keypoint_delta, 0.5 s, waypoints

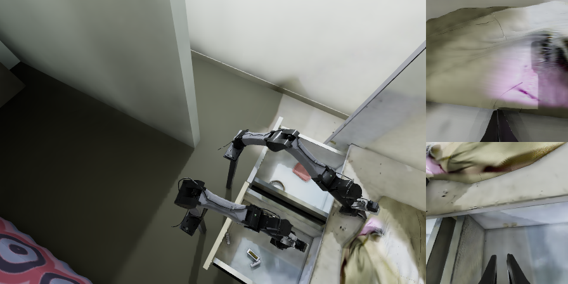R 332 986 54, 78 53 -32, -48 20 -85, 14. L 651 1007 156, 73 37 -57, -62 1 -78, 0. Camera 1256, 0 89 46, 100 0 0

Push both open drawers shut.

R475491524486509484503495505 L398478588493531515492531516
